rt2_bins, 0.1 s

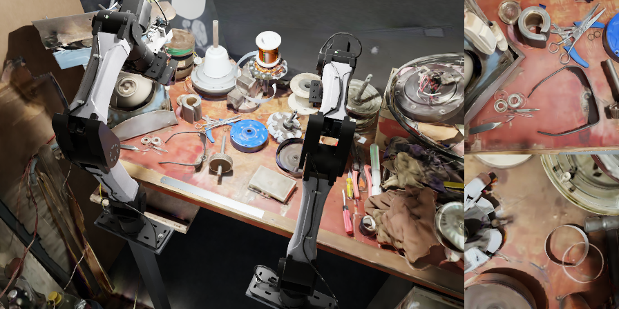R 503 -131 186, 39 6 -92, 24 -97 4, 30. L 276 279 321, 49 2 -87, 0 -100 -2, 92. Camera -400 -253 999, 58 27 -77, 43 -90 0

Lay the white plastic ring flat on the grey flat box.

0 136 127 122 128 130 133 169 128 128 128 128 128 128 0
